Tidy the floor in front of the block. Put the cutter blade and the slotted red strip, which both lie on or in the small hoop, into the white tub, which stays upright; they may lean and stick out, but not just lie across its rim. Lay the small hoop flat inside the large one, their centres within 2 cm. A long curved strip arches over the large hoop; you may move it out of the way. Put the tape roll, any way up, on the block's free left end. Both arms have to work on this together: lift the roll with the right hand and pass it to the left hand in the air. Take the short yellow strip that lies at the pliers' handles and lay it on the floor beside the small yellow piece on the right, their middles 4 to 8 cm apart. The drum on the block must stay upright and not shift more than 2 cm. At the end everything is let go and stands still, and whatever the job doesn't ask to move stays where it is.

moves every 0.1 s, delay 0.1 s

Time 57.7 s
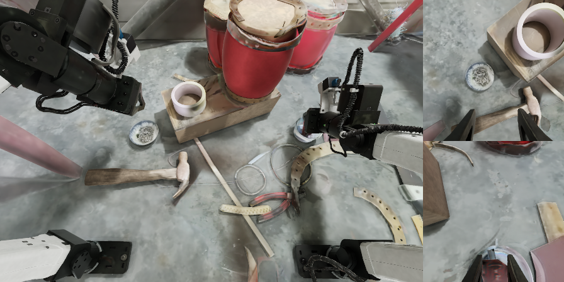C563 R575628337499571570600500501037 L452591319510592538596501473048

R502501501
R502500501
hold
hold
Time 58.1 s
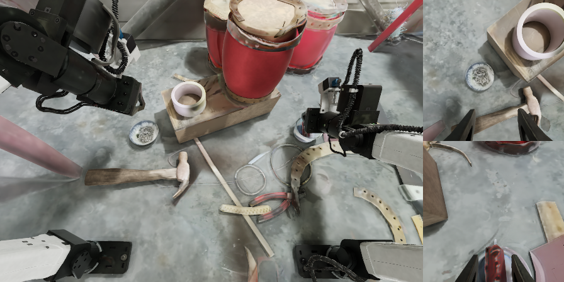C563 R576628337500571570600500500037 L452591319510592538596501473048

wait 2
R499485499
R498471498
R476472482495502501500
R455473468492504501500
R440488453488506502500
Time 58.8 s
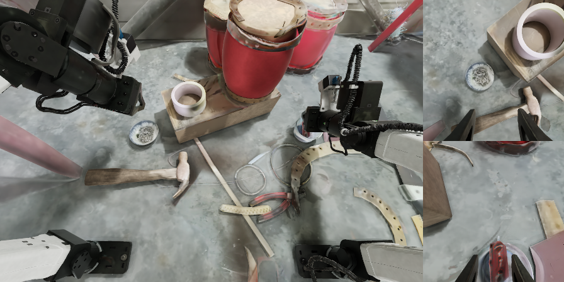C563 R568623334499573569600500501037 L452591319510592538596501473048

R443503444485510501500
R451512442484513500494
R454513443485515500494
R455512446487516500492
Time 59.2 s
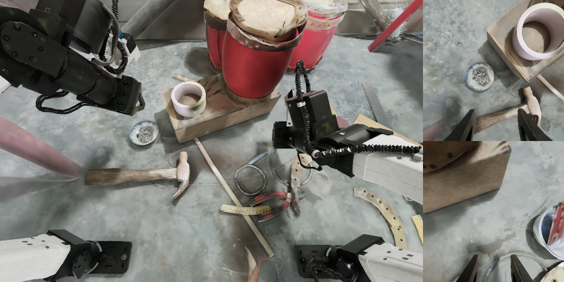C563 R544627316498582557600502501033 L452591319510592538596501473048

R454513449488516499495
R455518448487516498493
R456519448488516497495
R467515456490515497494
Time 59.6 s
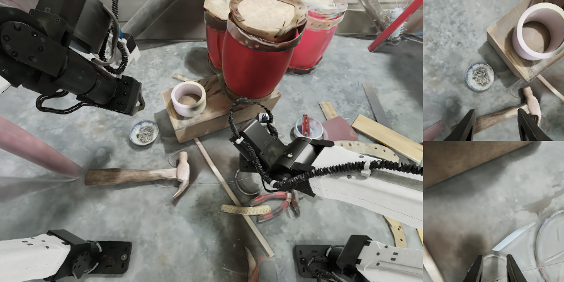C563 R525632302500588548600503495025 L452591319510592538596501473048

R477511465492514497500
R496504480495512496500
R507499490497509495500
R512497495498506495500
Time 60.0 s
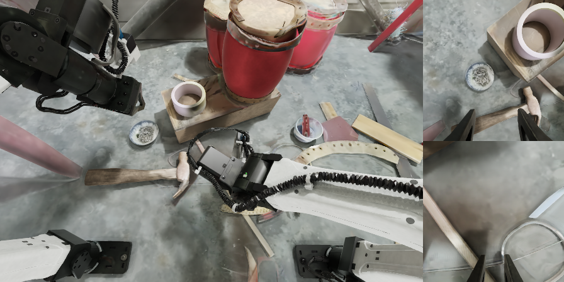C563 R513637292502591542599505485021 L452591319510592538596501473048

R512496497498503494500
R511496497499502494500
R511496497499501494500
R510497497499500494500
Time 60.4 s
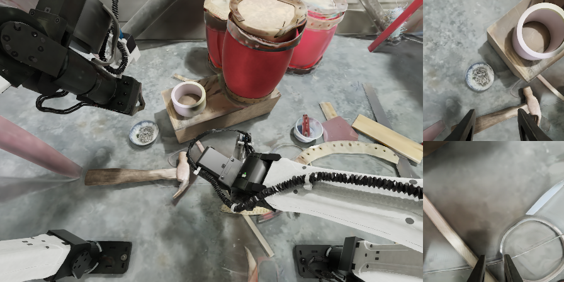C563 R514636292503591542598504482021 L452591319510592538596501473048

R509498497499500495500
R507499498499500496500
R504500498
R502500499
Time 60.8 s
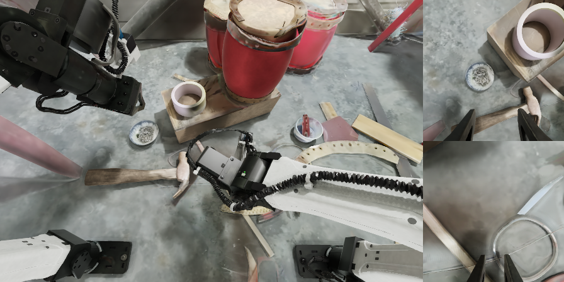C563 R516636291508591541598500482021 L452591319510592538596501473048

hold
hold
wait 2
R496511502
R493522504
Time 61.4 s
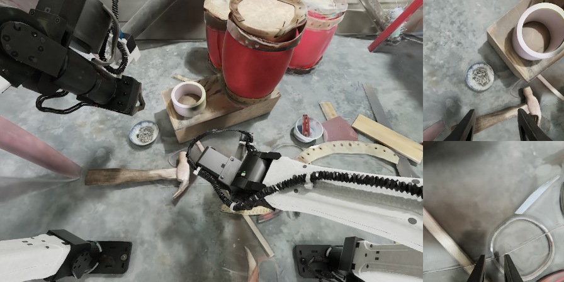C563 R517636291509591541598499482021 L452591319510592538596501473048

R493527504
R494526503
R496516502501499503500
R499511500
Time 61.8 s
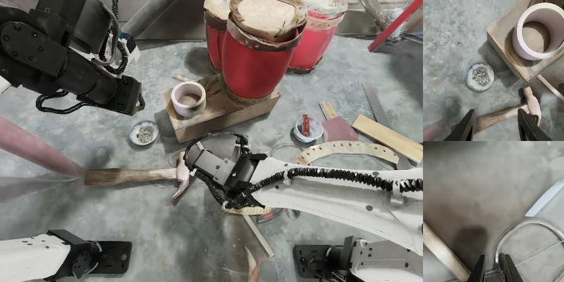C563 R515642292510591540598498482021 L452591319510592538596501473048

R501508499
R502508498
R504508497500499500492
R503506498499500500492
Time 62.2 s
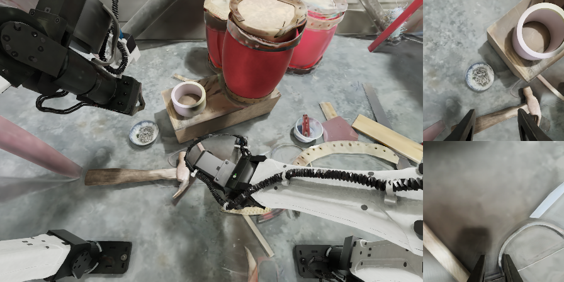C563 R515643292508591541598499482019 L452591319510592538596501473048

R501503499500500501491
R502503498499500500495
R503503498
R503503498
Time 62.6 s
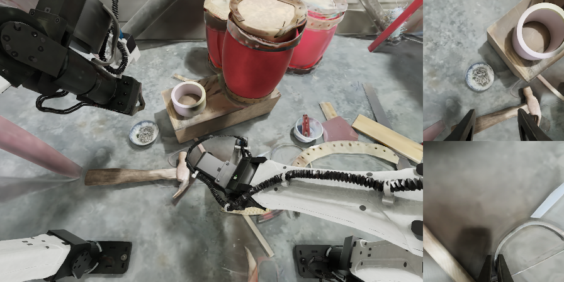C563 R515644292507591541598500482008 L452591319510592538596501473048

R504503497
R504503497
R504503497499500500493
R504503497499500499493
R505491498
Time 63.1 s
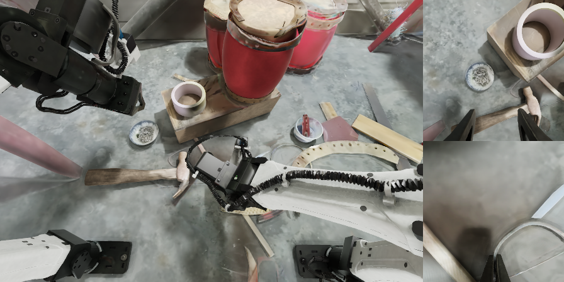C563 R514644292506591542598501482003 L452591319510592538596501473048

R504479498
R504479498
R502479500
R496480503
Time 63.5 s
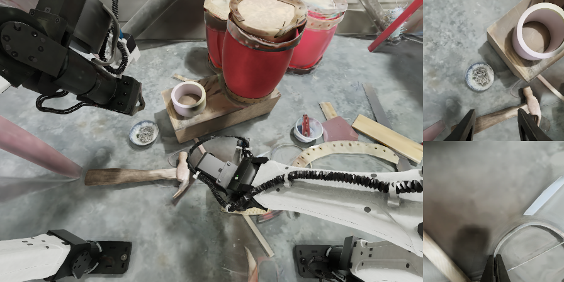C563 R517643291511591540598496482003 L452591319510592538596501473048

R493481504501500503498
R492481505502500504498
R491481505502500504498
R492484505502500504498
